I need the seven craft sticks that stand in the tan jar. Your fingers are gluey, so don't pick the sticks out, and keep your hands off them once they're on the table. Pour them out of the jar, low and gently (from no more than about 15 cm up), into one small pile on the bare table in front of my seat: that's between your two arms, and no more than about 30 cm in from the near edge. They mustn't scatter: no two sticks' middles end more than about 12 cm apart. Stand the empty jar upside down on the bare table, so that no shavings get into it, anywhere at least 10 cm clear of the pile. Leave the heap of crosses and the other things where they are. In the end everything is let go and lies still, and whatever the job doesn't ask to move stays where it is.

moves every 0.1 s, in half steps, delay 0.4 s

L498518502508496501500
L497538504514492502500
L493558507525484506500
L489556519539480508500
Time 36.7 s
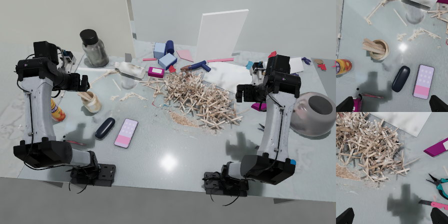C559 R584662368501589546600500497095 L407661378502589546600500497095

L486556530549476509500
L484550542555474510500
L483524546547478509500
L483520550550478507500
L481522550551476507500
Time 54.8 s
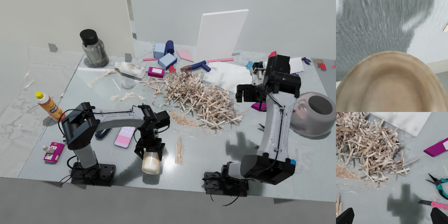C559 R584662368501589546600500497095 L483718318509586449598483489080

L424530511503510535490
L426528510501508533490
L426530512499506532490
L430528512499506532490
L434526513502508531490
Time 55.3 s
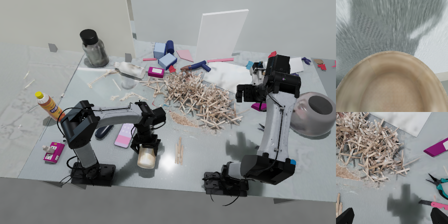C559 R584662368501589546600500497095 L478720324506589454598487487080

L434528511500508530490
L432528509500508530490
L436526507500508530490
L441522504500508528490
L445518500500508528490
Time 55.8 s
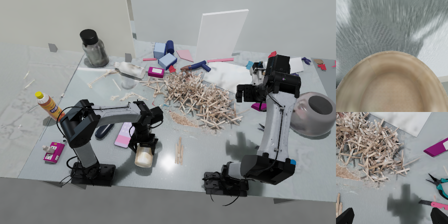C559 R584662368501589546600500497095 L475722326505589454599488488080

L445518500500506530490
L445516500500506530490
L445516500500506530490
L448514499498506528490
L454508496499504524490
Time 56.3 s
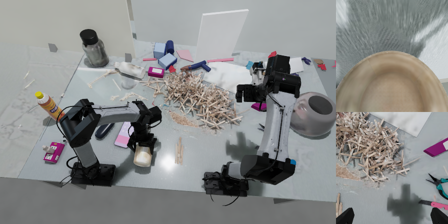C559 R584662368501589546600500497095 L474723327505589454598488487080

L464502495497504518490
L477498495498502512490
L486496496499502508490
L494498497
hold
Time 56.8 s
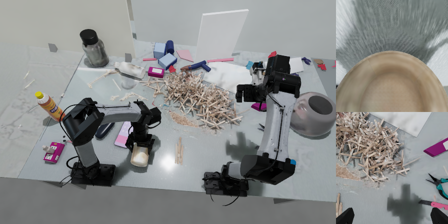C559 R584662368501589546600500497095 L469726327495589455599498485080

hold
hold
L504498501
L504498501
L504498501
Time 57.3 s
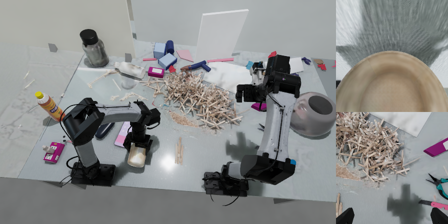C559 R584662368501589546600500497095 L466725327491588454599502484080

hold
L504506501
L504512501
L504518501
L504520503
L504520503
L502518500
L500514500501500496516
L500510500501500496516
L500508498500500498514
L504510503
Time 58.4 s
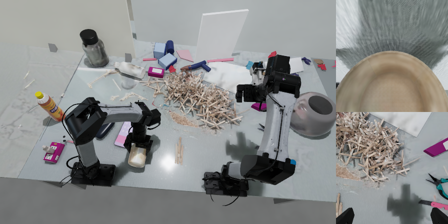C559 R584662368501589546600500497095 L467727327491588454599502484080

L503512505
L505512507505500497500
L505512507515500494500
L505510507523500493500
L505504507538500491500
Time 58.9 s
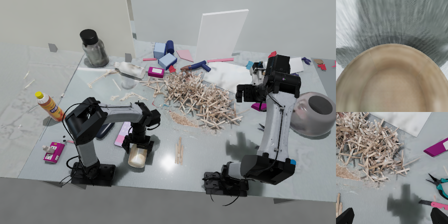C559 R584662368501589546600500497095 L466727326490587452599503485094

L509498509548500491500
L510498514556498490500
L510502518560496490500
L509504521562494491500
L511502524564492489500
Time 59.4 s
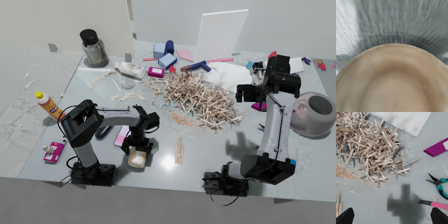C559 R584662368501589546600500497095 L466729324493592462599501483094

L514500528564490489500
L514498528564490487500
L516496531565490485500
L516494531567490483500
L518490531567488483500
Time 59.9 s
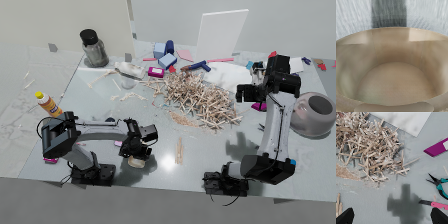C559 R584662368501589546600500497095 L465729322496600493598502480094

L518488531567488481500
L518486531568488479500
L516484529568488479500
L516482529566488477500
L516482527566488477500
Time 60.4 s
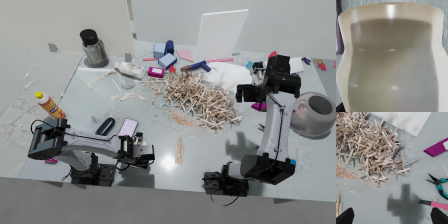C559 R584662368501589546600500497095 L465731321500597526598506479094

L512482526560490478500
L515480524553490479500
L513478524539492481500
L511478522529494484500
L511478520520496487500
